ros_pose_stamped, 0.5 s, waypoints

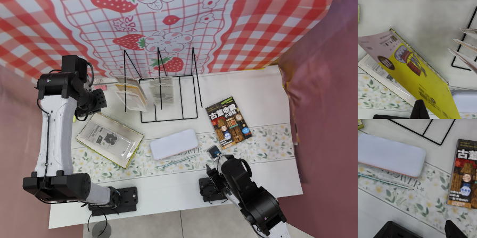R 95 -184 167, 51 25 -82, 46 -89 1, 59. L 333 207 200, 4 0 -100, 20 -98 1, 0. Camera 101 -53 910, 22 -3 -98, -12 -99 0
right_pose: {position: {x: 0.0953, y: -0.1839, z: 0.1674}, orientation: {x: -0.928, y: -0.225, z: -0.290, w: 0.064}}
right_gripper: {position: 0.0591}
left_pose: {position: {x: 0.3334, y: 0.2074, z: 0.2004}, orientation: {x: 0.995, y: 0.100, z: 0.017, w: 0.004}}
left_gripper: {position: 0.0000}

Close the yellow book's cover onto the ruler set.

right_pose: {position: {x: 0.0959, y: -0.1790, z: 0.1712}, orientation: {x: -0.923, y: -0.233, z: -0.296, w: 0.077}}
right_gripper: {position: 0.0594}
left_pose: {position: {x: 0.3371, y: 0.2051, z: 0.1894}, orientation: {x: 0.995, y: 0.100, z: 0.018, w: 0.004}}
